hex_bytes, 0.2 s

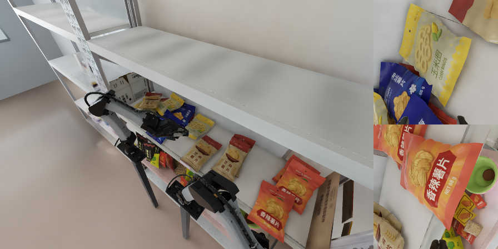R 294 741 107, 60 58 55, -11 74 -66, 3. L -43 714 638, 57 59 58, -8 74 -67, 43. Camera 846, 0 72 69, 100 0 0

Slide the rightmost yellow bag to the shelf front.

7F786F8C88CE7C48C587E7D488091F8C580F8858A8
